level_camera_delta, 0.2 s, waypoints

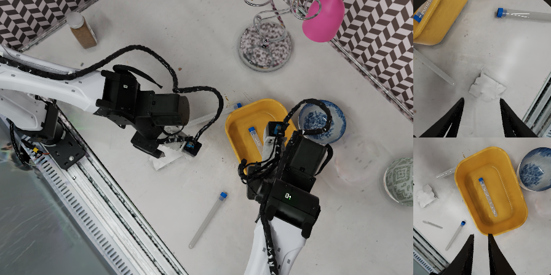R 126 741 109, -2 94 34, 100 2 0, 25. L -93 819 195, 24 96 -15, -48 -1 -88, 60. Camera 900, 0 97 25, 100 0 0

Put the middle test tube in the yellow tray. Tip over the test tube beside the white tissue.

R475508472495514499501 L517495517502480500501
